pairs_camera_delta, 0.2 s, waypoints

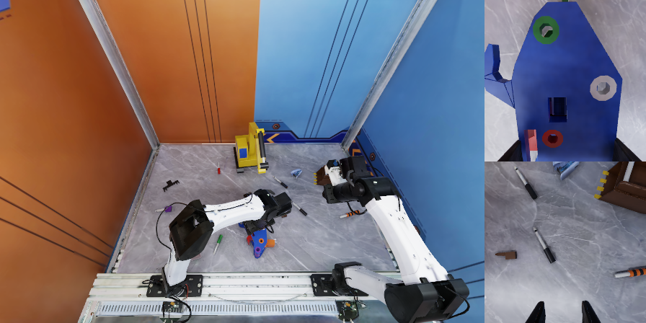R 328 123 756, -6 22 97, 99 -11 9, 30. L 56 263 823, -10 50 86, 91 -31 28, 71. Camera 874, 0 -65 -76

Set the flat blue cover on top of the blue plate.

R: position x=+0 y=+0 z=+0 rotation rx=+0.1 ry=-0.1 rz=-0.2 grip=+1 | L: position x=+1 y=+4 z=+3 rotation rx=-0.2 ry=+0.4 rz=-0.4 grip=-41
